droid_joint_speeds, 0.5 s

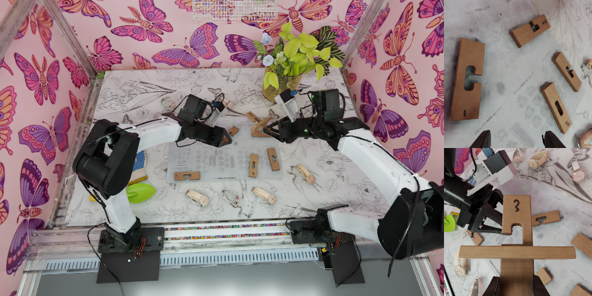R joints 10 69 49 -28 -41 -5, 286 -142 186, 37 74 -56, 63 -64 -44, 27. L joints -33 105 63 -12 32 -10, 319 -5 75, 13 -71 -69, -57 -62 53, 45. Camera -130 30 825, 48 -3 -88, -4 -100 1

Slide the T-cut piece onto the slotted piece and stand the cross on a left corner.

[-0.09, -0.19, -0.34, 0.38, -0.27, 0.76, 0.84, -0.19, 0.05, -0.10, 0.16, -0.63, 0.31, 0.51]
